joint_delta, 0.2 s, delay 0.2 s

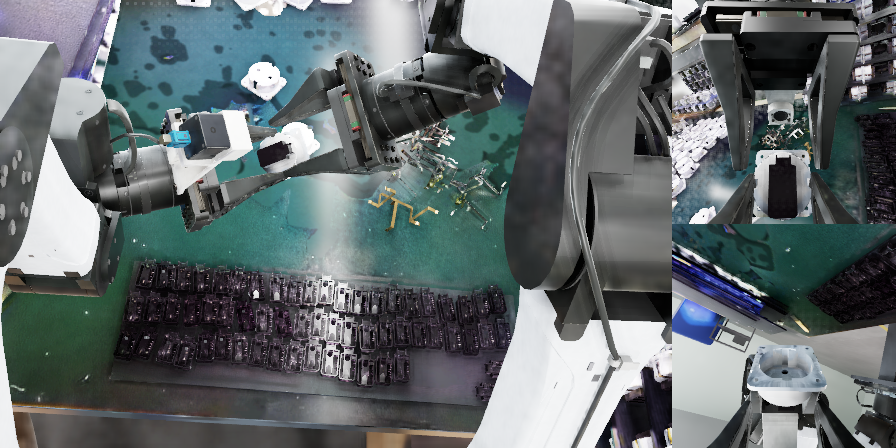R joints -4 115 81 -61 -54 58, 362 -46 194, 0 81 -59, -90 -25 -35, 47. L joints -5 122 38 72 67 31, 365 -28 171, 30 -95 -9, -91 -25 -34, 41. Camera -1 8 699, 48 -16 -86, -8 -99 13

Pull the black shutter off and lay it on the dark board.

R500504500501500500499 L500500500500500500490
